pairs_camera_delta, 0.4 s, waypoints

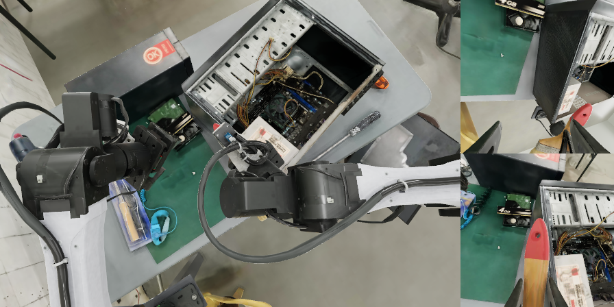R 15 -4 543, -40 -43 81, 73 -69 0, 24. L -129 2 530, 36 -10 93, 52 -81 -28, 70. Camera 796, 0 -20 -98

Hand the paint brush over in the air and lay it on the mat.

R: position x=-43 y=+16 z=+13 rotation rx=+7.4 ry=+2.8 rz=-12.8 grip=-24 | L: position x=+0 y=+0 z=+0 grip=+1
